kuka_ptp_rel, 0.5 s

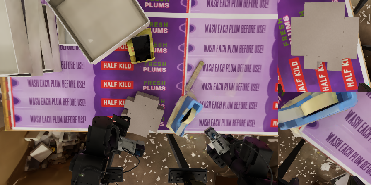R joints -9 94 99 -89 -6 -50, 301 -258 218, 11 9 -99, 66 -75 0, 60. L joints -11 107 113 -88 22 94, 346 97 226, 5 -39 -92, -95 26 -16, 89. Camera 576 43 846, -14 0 -99, 2 -100 -1

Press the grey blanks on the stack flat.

END
